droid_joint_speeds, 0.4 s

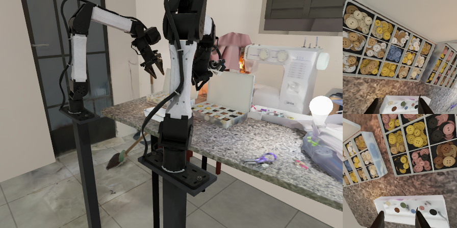R joints 27 100 83 -51 -12 50, 347 -91 150, 24 36 -90, -29 -86 -42, 31. L joints -11 97 79 -49 19 -44, 377 177 153, 31 -39 -87, 41 -77 49, 40. Camera -407 -710 391, 66 67 -35, 71 -70 0

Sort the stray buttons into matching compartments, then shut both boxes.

[0.33, 0.15, 0.06, -0.07, 0.16, 0.07, 0.67, 0.00, 0.00, 0.00, 0.00, 0.00, 0.00, 0.56]
